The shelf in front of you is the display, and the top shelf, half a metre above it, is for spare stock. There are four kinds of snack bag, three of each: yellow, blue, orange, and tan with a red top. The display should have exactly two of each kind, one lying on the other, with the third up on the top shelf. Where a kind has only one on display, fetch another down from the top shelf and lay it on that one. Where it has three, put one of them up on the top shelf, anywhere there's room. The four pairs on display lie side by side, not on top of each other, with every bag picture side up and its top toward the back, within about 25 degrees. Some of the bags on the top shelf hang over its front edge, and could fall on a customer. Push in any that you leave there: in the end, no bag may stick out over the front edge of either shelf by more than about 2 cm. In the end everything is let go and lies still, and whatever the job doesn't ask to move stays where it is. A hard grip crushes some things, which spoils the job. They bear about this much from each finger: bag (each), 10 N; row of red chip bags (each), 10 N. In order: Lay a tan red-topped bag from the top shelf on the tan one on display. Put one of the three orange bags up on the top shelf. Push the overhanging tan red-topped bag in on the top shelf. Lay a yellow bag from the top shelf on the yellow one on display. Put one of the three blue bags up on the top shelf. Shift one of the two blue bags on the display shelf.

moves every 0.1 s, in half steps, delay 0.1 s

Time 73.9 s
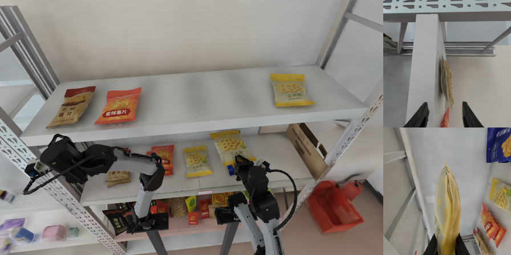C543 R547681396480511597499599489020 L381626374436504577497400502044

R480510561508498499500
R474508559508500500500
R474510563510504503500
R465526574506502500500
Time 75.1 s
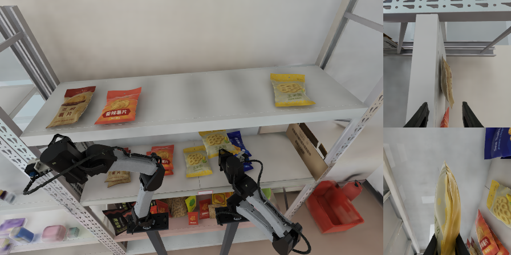C543 R532701422481512597503599488020 L381626374436504577497400502044

R453542541506506504500
R455538539508508506500
R464522530509506511500
R462524528509506511500
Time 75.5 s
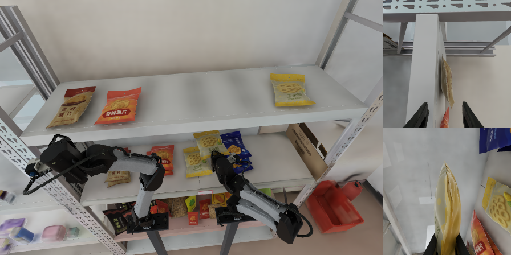C543 R524711427482515597506599486020 L381626374436504577497400502044

R460526526509506513500
R469520518509504511500
R469530516507504510500
R467530514507506510500
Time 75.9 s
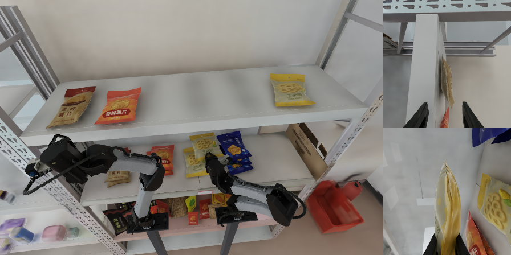C543 R518720431484516597507599485020 L381626374436504577497400502044

R459540513507506512500
R459554511503504508500
R467552510505506510500
R469540510507506516500
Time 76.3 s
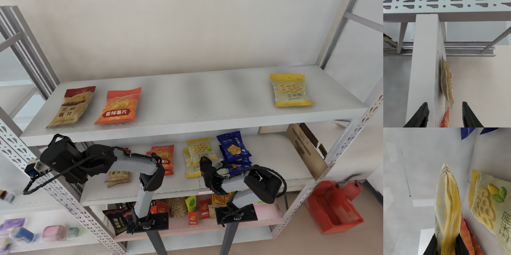C543 R511732433487519597510598482020 L381626374436504577497400502044

R471538510507506516500
R477538509505504516500
R481524509507504516500
R487518509505502514500
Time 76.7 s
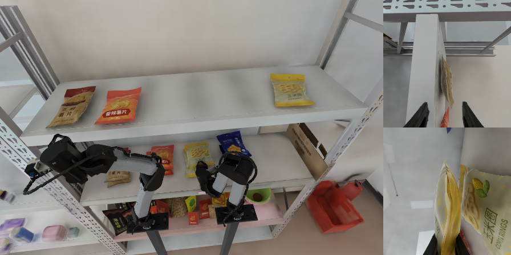C543 R507742434489520597509598481020 L381626374436504577497400502044

R489514509503502512500
R489514511501500510500
R491516509500500508500
R495518510
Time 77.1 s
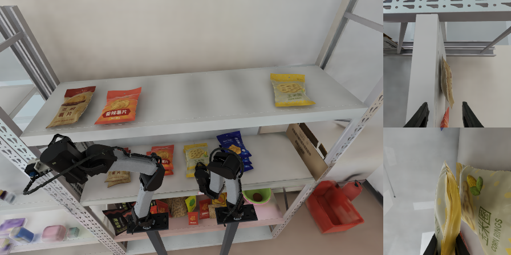C543 R506746434489519598505598482020 L381626374436504577497400502044

R496520508
R496522508
R496522508498498502500
R496520508
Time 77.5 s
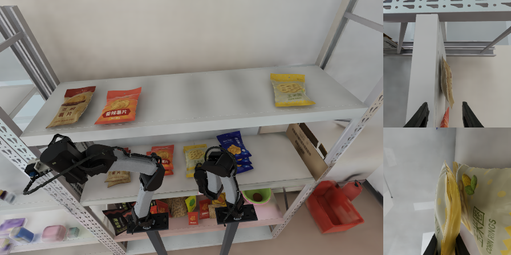C543 R505749435489519598504598481020 L381626374436504577497400502044

R496514506
R498512506
R498508504
R498510504
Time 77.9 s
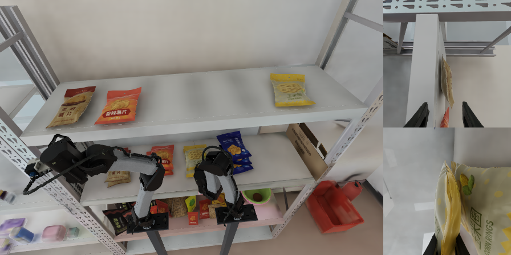C543 R505750435489518598503598482020 L381626374436504577497400502044

R498512502
R498512502
R498510502
R498506502
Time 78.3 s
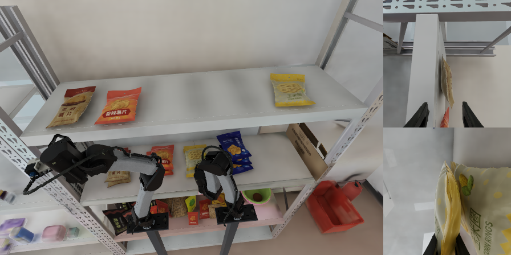C543 R505750436489519598503598481020 L381626374436504577497400502044

hold
hold
hold
hold
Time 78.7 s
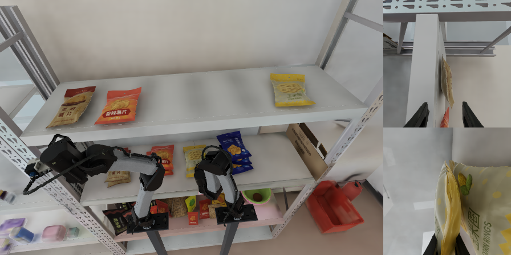C543 R505751436488520597503598481020 L381626374436504577497400502044

hold
hold
R500500504490498497525
R500498508482496497525
R499494514468494494539
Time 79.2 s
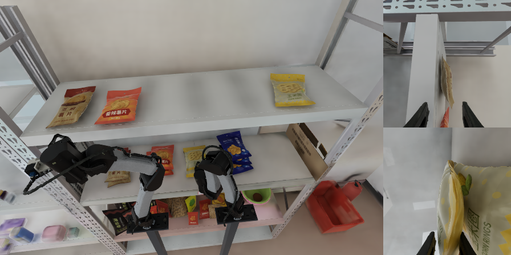C543 R505750436487521597503598479037 L381626374436504577497400502044

R497502514455490489525
R498528502447488483513
R503556484443484476500
R509576456453484475500
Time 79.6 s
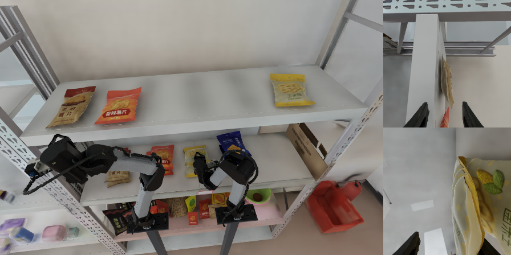C543 R503742442484531594499595469069 L381626374436504577497400502044

R514568443467486480500
R514548429481488487500
R515534425487488491500
R512524435492492494500
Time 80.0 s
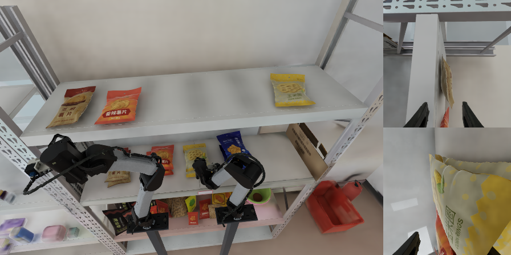C543 R504749436482544588507590456069 L381626374436504577497400502044

R515516449496496494500
R519516455497500492500
R522512461499502490500
R524510467501502490500
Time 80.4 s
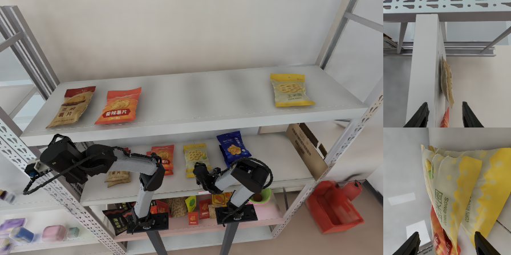C543 R503750427475546585510589455069 L381626374436504577497400502044

R524512471501504490500
R526514472499504488500
R524512473499504490500
R526510474501502490500
